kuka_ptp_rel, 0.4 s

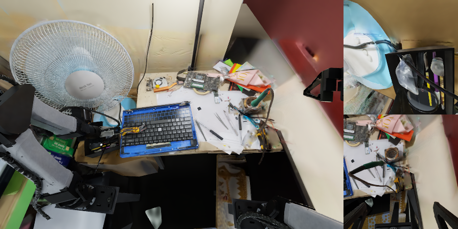R joints -14 77 99 -85 -5 -10, 272 -361 307, 47 -3 -88, -3 -100 1, 93. L joints 18 113 31 11 7 97, 289 385 -105, 35 -1 -94, -92 -18 -34, 0. Camera 27 -15 590, 50 8 -86, 9 -100 -4

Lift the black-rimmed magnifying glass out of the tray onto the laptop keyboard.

L: PTP_REL {A1 0.10, A2 -0.14, A3 -0.11, A4 -0.18, A5 0.03, A6 -0.02}
